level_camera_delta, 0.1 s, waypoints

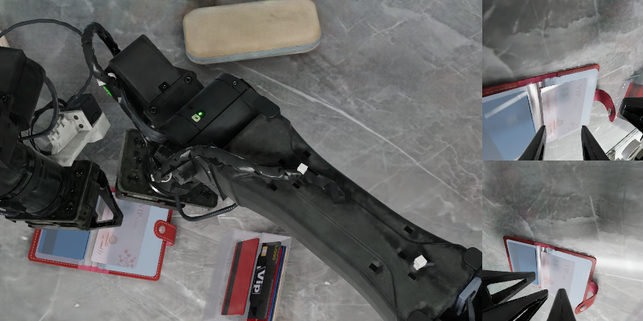R -101 685 217, -39 92 3, 92 39 -8, 0. L -159 709 192, 46 89 -9, 87 -46 -15, 36. Camera 752, 0 94 35, 100 0 0

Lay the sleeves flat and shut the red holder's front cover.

R498510487498508492501 L497503499499499500500
